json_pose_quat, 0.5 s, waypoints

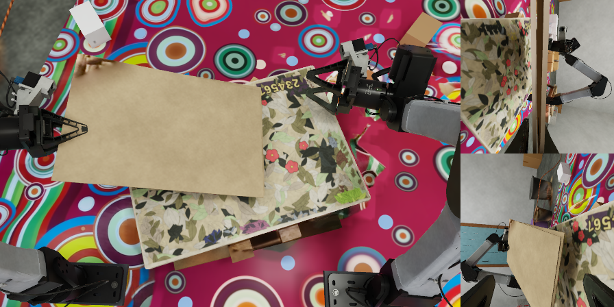R 412 -173 330, 26 95 -16, 12 -20 -97, 92. L 274 273 383, 22 -92 -34, 1 -34 94, 12. Camera 50 -21 938, 32 2 -95, 3 -100 -2
{"right": {"position": [0.412, -0.173, 0.330], "rotation": [0.632, -0.762, 0.038, -0.139], "gripper": 0.092}, "left": {"position": [0.274, 0.273, 0.383], "rotation": [0.569, 0.815, 0.066, 0.088], "gripper": 0.012}}

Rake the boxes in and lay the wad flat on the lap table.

{"right": {"position": [0.434, -0.182, 0.322], "rotation": [0.693, -0.710, 0.099, -0.082]}, "left": {"position": [0.340, 0.291, 0.439], "rotation": [0.581, 0.773, 0.195, 0.161], "gripper": 0.000}}
